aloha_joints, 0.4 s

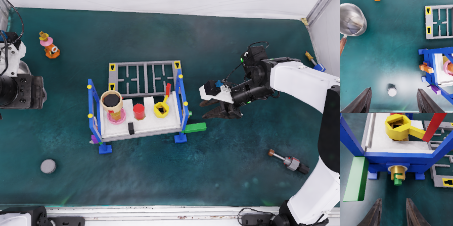R joints 10 109 69 -46 -50 -87, 317 -119 75, -9 77 -64, 99 11 -1, 37. L joints 1 72 74 -69 1 1, 274 310 223, 40 -1 -91, -1 -100 1, 61. Camera -14 21 724, 44 -5 -90, -2 -100 5
[0.022, 1.252, 1.298, -1.208, 0.015, 0.026, 0.66, 0.176, 1.909, 1.200, -0.801, -0.878, -1.510, 0.40]

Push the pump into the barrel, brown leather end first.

[0.022, 1.252, 1.298, -1.208, 0.015, 0.026, 0.66, 0.113, 1.865, 1.163, -0.820, -0.831, -1.526, 0.52]
